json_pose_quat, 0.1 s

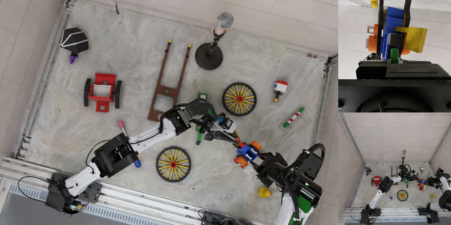R 275 -319 155, 26 44 -86, 87 -50 0, 32. L 326 -228 164, -31 -95 -7, 94 -30 -15, 13. Camera 236 -15 1139, 13 3 -99, 24 -97 0
{"right": {"position": [0.275, -0.319, 0.155], "rotation": [0.131, -0.835, -0.484, -0.229], "gripper": 0.032}, "left": {"position": [0.326, -0.228, 0.164], "rotation": [0.358, 0.560, 0.472, -0.579], "gripper": 0.013}}

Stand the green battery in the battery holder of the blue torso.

{"right": {"position": [0.276, -0.319, 0.149], "rotation": [0.129, -0.833, -0.484, -0.233], "gripper": 0.019}, "left": {"position": [0.327, -0.229, 0.158], "rotation": [0.377, 0.555, 0.464, -0.579], "gripper": 0.000}}
